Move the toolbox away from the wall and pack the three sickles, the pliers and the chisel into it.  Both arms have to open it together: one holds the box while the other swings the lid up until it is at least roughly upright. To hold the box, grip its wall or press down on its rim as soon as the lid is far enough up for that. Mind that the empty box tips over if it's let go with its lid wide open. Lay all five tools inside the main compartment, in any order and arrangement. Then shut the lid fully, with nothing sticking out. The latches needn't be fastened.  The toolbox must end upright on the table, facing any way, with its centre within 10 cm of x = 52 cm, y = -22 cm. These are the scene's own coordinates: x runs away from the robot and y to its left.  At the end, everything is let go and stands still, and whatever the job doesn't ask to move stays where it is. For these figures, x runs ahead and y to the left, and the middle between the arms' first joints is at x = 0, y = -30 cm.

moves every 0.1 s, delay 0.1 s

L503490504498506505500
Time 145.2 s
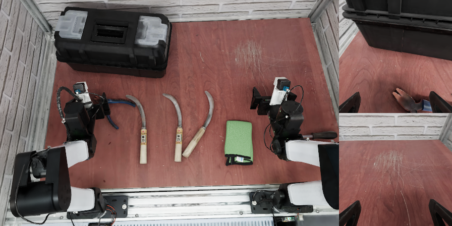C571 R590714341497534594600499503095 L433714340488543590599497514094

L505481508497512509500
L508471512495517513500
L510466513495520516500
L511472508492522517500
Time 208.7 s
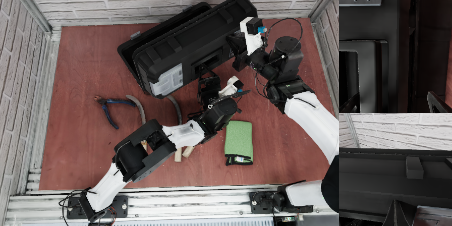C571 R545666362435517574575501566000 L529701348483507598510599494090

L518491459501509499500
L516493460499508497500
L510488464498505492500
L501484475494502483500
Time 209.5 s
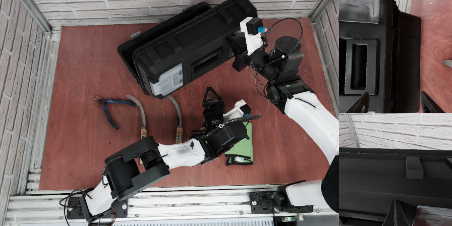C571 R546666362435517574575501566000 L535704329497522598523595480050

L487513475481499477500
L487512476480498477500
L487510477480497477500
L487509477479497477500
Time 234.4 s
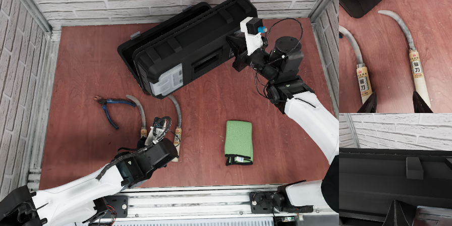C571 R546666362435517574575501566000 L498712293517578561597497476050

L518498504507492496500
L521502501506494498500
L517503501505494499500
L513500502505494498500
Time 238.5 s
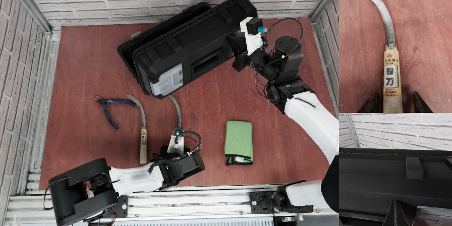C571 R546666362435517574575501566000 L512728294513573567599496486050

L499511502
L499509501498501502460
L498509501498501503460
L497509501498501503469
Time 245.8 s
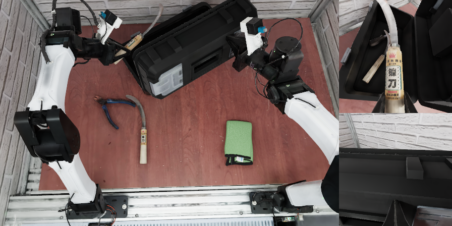C571 R546666362435517574575501566000 L471676362580551531554460425023

L549501515509524478490
L544511513507520484490
L540518512505517489490
L536523511504514494490
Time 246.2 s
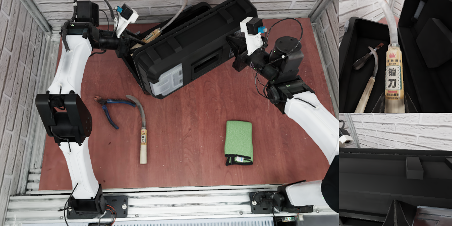C571 R546666362435517574575501566000 L483679368590539518534462414023

L529531510503510501490
L522538509501506507490
L515546509500502513490
L509552511500498518490
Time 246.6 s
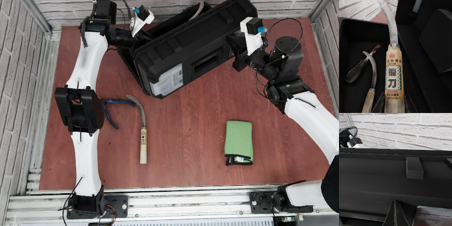C571 R546666362435517574575501566000 L492687372589544513529467410023

L504558511500496521490
L502559512500495521490
L500547510500496515490
L498545510500496513490
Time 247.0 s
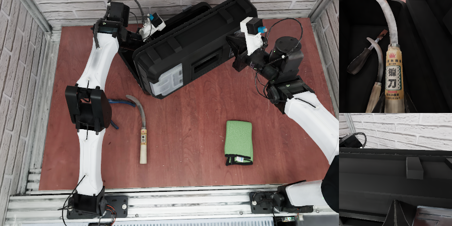C571 R546666362435517574575501566000 L495699374578561516539474412023

L497542510500497511490
L498542509499497510490
L500540506498498508490
L502535505499499505490
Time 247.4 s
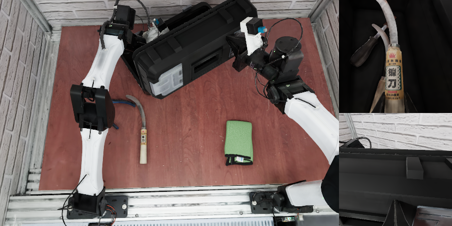C571 R546666362435517574575501566000 L494708375569570518544478413023

L502526506500499503490
L501523506
L501525504500500501490
L502528502
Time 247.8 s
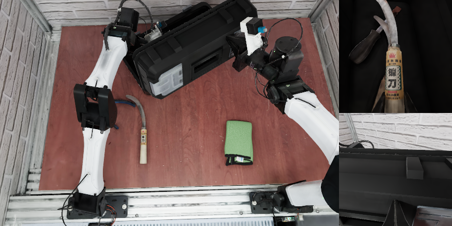C571 R546666362435517574575501566000 L495710377567572520546481413023

L502530501498500501490
L503529500
L503525501
L503523500
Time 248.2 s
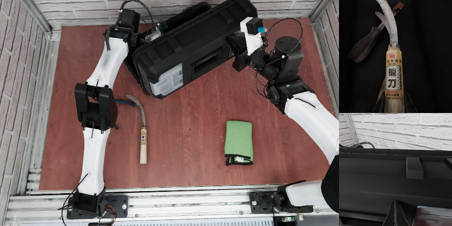C571 R546666362435517574575501566000 L495713377565573521547482414023

L502522500
L502521499498501499516
L502520499498501499516
L502520498497501499514
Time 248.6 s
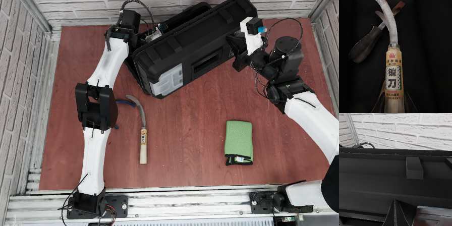C571 R546666362435517574575501566000 L495714378565573521547483413037

L502518497497501499500
L502514497497501499500
L502506497
L502499499
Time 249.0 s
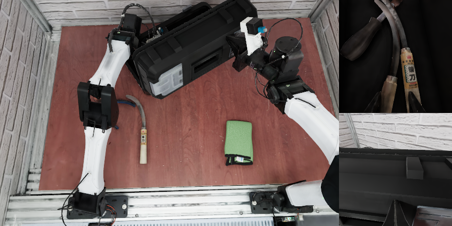C571 R546666362435517574575501566000 L495720377565574519547481414037

L502495500
L501496499
L501496500
L500497500
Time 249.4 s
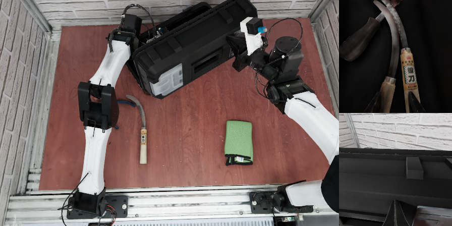C571 R546666362435517574575501566000 L495719377566573519547480414037

L500497500
L500497500
L500497500
L500497500
L500497500
L500497500
L500497500
L500497500
L500498500
L500498500
L500498500
L499498500
L499498500
L499498500
L500498500
L499498501
L499498500
L500498501
L500498501
L500498501
L496489499
L492480497501500499500
L489468495501499497500
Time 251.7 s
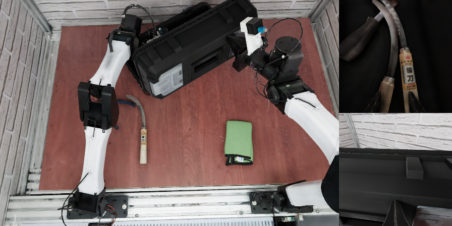C571 R546666362435517574575501566000 L495719376566573517546479414037

L488459495502499495500
L486453495501499492512
L485454496500499491512
L485457495499499489507
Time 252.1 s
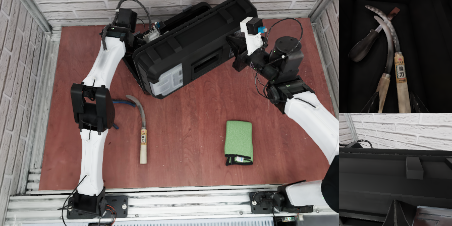C571 R546666362435517574575501566000 L492706375569569520546478414049

L488455495499499488500
L490449495500499486500
L491444496500499485500
L490442497500498484500
